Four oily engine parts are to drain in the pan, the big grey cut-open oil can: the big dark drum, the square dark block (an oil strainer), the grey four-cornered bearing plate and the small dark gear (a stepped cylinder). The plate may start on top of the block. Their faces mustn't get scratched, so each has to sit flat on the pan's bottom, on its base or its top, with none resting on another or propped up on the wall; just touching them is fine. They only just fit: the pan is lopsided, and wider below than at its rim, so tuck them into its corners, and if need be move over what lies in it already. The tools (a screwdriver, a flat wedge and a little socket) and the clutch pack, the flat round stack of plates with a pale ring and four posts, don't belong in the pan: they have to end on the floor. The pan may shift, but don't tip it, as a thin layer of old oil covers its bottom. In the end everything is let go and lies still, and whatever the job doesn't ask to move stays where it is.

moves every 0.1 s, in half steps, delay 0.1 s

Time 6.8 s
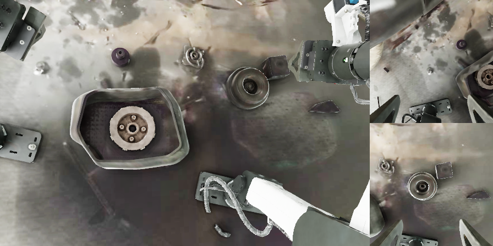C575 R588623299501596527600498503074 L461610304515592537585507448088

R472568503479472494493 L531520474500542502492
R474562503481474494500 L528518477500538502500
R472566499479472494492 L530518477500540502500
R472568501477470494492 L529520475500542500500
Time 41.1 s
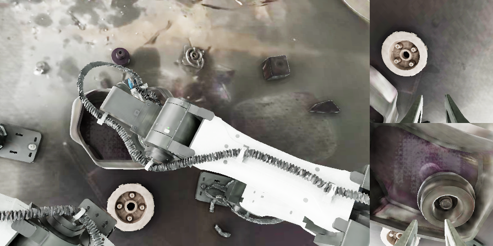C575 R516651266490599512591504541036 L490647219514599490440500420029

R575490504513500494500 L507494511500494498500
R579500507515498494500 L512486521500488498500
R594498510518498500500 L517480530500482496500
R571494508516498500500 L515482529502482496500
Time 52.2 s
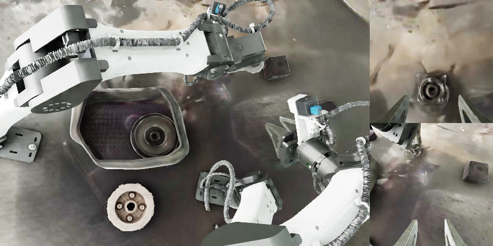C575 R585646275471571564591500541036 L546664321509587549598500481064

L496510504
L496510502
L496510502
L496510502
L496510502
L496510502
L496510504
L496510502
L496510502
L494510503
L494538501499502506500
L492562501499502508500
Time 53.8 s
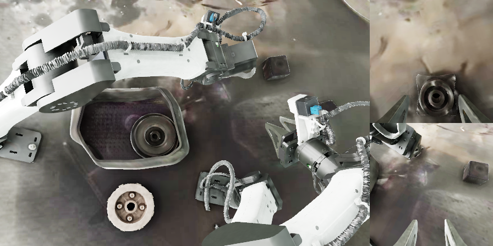C575 R585646275471571564591500541036 L544674321507587549598503481064

L500536504
L494542501498504504500
L492530499498504502500
L492518497498504502500
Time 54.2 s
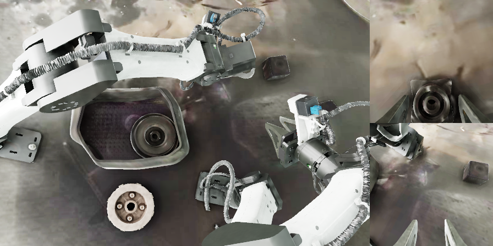C575 R585646275471571564591500541036 L546674322510585552598500481064

L489510495494504505500
L489504493493504507500
L489504493493504507500
L489504493493504507500
L493504495494504505500
L493504495494504505500
L493504495494504505500
L491504495494504505500
L491504495492504505500
L491504495494502505500
L493504495494502505500
L493504495494502505500
L493504495494502505500
L493504495494502505500
L493504495494502505500
L491498495494502505500
L491494495494502505500
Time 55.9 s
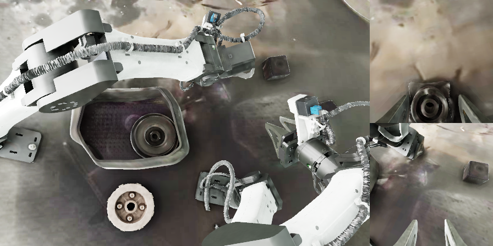C575 R585646275471571564591500541036 L546674323510585552598500480064

L491494495494502505460
L493494495496502502460
L495494494496502502460
L498494496498502500460
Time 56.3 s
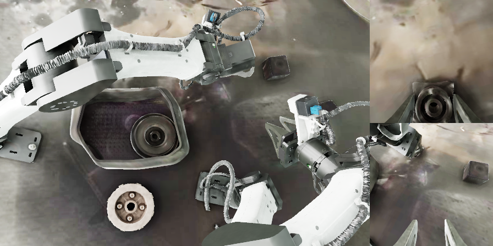C575 R585646275471571564591500541036 L546674323510585551598501480050

L498494496498502500460
L498494496
L498494496
L498494496
L498494496
L498494496
L498496496
L498494496
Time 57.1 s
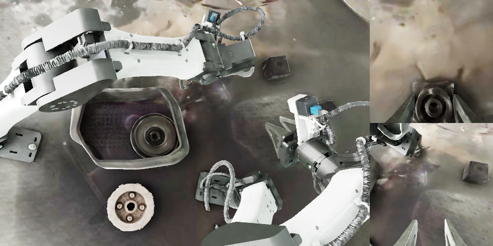C575 R585646275471571564591500541036 L546674323510586551598501479050

L498496496
L498496496
L498496496
L498496496
L498496496
L498496496
L498496496498500500514
L498496496498498500508
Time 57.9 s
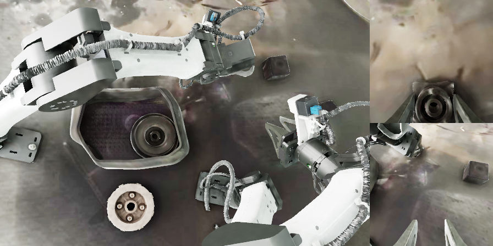C575 R585646275471571564591500541036 L546674322510586550598501479051

L498496496500498500507
L504496498
L504496500
L504496500
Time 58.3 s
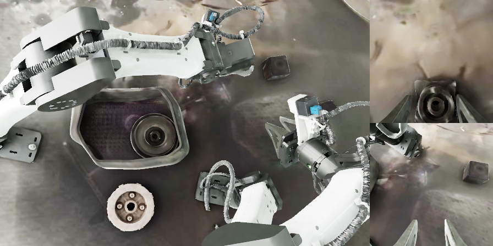C575 R585646275471571564591500541036 L545674322509587549598502479059

L504496500
L506484499502498496500
L508470501503498492500
L508470501503498492500
L510472503505498491500
L510482503505498493500
L510490503504498496500
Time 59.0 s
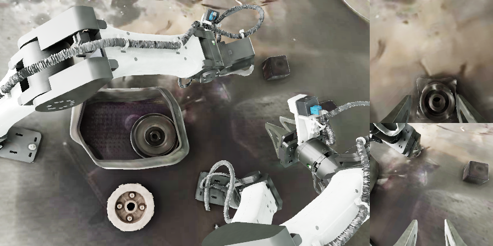C575 R585646275471571564591500541036 L544673322508587548598503479059

L510498503
L513498505504498496500
L513498505504498496500
L513498505504498496500
L513498505504498496500
L512498503504498496500
L513498505504498496500
L513498505504498496500
L513498505
L513498505504498496500
L513498505
L513498505
L513498505
L510498503
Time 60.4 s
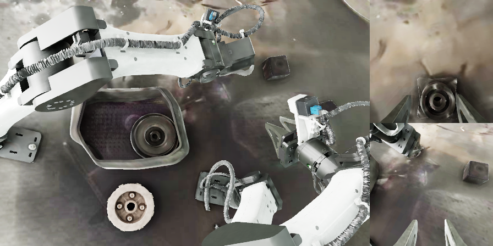C575 R585646275471571564591500541036 L544672322509587549598502479059

L506502503
L502504504
L500506504
L500506502
L500506502
L500506502
L500506502
L500506504
L500506504
L500506504
L500512502
L498518502502500504500
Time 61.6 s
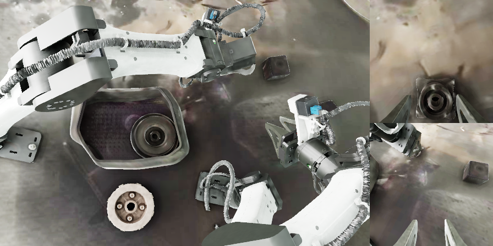C575 R585646275471571564591499541036 L545672322509587549598502479059

L498522502
L498520504
L498512504
L500500504
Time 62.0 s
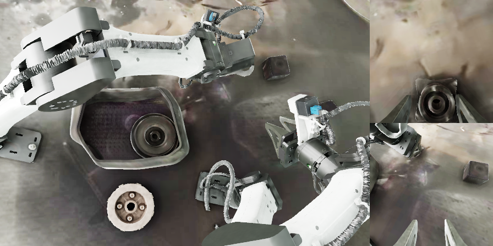C575 R585646275471571564591499541036 L544674322508587548598503479059

L504492504504500498500
L505492506504500498460
L503494506504500498460
L503494506504500498460
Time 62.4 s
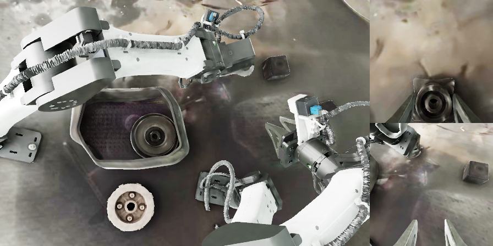C575 R585646275471571564591499541036 L544674322508587548598503479050

L502494504504500498460
L502494504504500498460
L502494504
L503494506
L503494506
L503494506
L502494504
L502494504
L502494504
L502494504
L500494504
L500494504
L502494504
L502494504
L500494504
L500462504
L502430504
L503410490502510498490
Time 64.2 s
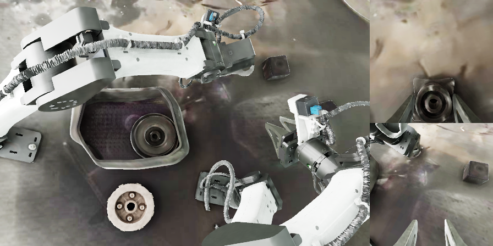C575 R585646275471571564591499541036 L545672322509587549598502479050

L504394477504522498490
L497398458502538500490
L500396442502550500490
L499406432500558500490
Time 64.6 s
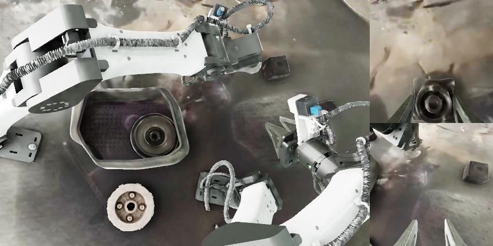C575 R585646275471571564591499541036 L546660318515586549594503466050

L500420428498562500490
L502428425496566498490
L506430425496566496490
L508430425497566492490
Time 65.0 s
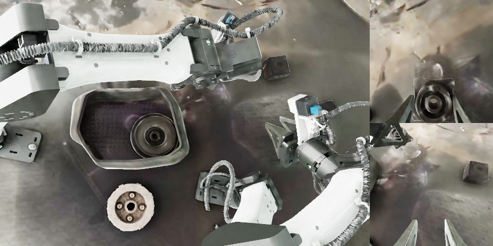C575 R585646275471571564591499541036 L544653309524588542582505443050

L508430423497566490490
L506438425497566490490
L504444431497566488490
L503450433497566488490
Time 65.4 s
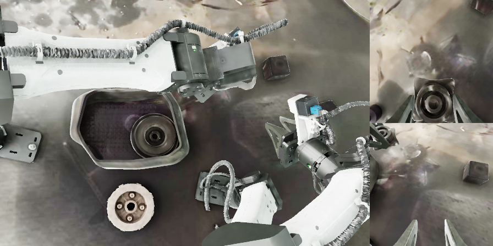C575 R585646275472571564591499541036 L542649301532589534566505425050

L501454434497568488490
L501454434496570486490
L500456432496570484490
L498458430496570484490
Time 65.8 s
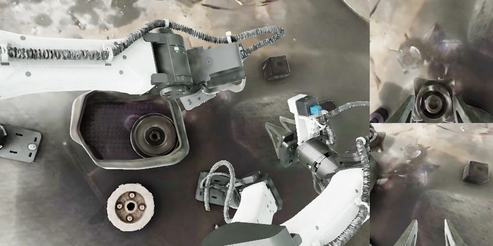C575 R585646275472571564591499541036 L539647294538590521540504409050

L496458430496572484490
L496460430494572485490
L494460428494572483490
L492462428494572483490
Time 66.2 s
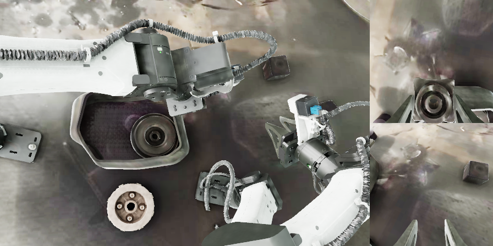C575 R585646275472571564591499541036 L537646287542590510517503401050

L488464429494572483490
L486462429492572483490
L482464430492572485490
L476466428493572487490
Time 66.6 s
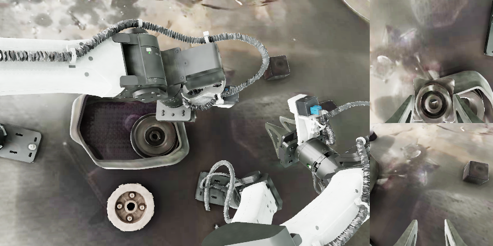C575 R585646275472571564591499541036 L535645280544590496488502401050

L466470427491572489490
L456474428489572491490
L450474431489574493490
L442474432489574493490
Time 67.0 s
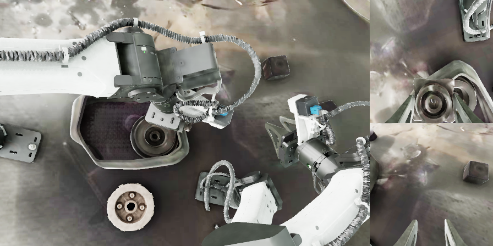C575 R585646275472571564591499541036 L531645274541590483460501408050

L434474435487572491490
L425472440487570491490
L417472445485570492490
L412474451485570494490
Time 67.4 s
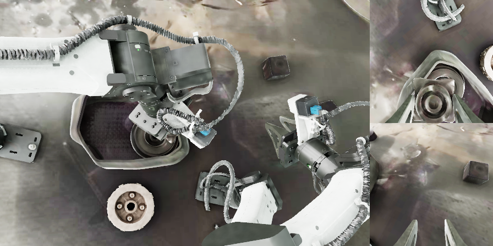C575 R585646275472571564591499541036 L523644269534590472435501424050

L408476454483570494490
L405478458483570496490
L401478459481570496490
L401480459481568496490
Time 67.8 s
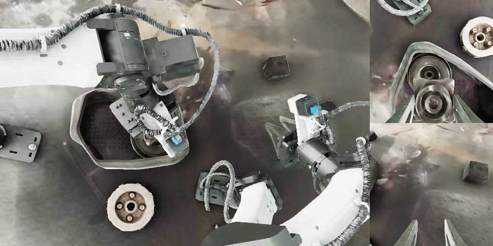C575 R585646275472571564591499541036 L512645268522590463414500449050

L403480458481564496490
L419478459479552496490
L433486461479540496490
L445494462477528496490
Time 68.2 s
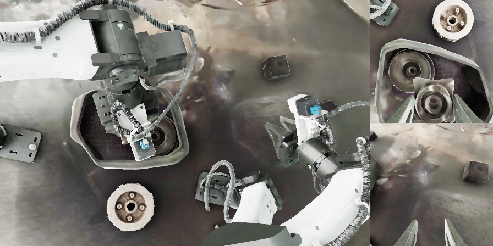C575 R585646275472571564591499541036 L504646267513590459405500470050

L450498463478520498490
L456494465480516498490
L464488466479512496490
L472486467479508496490
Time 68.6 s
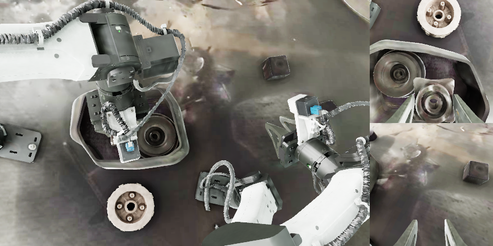C575 R585646275472571564591499541036 L501649267509590457403498476050

L476490468479506496490
L481492470479504496490
L485494471481504494490
L489490473481502492490
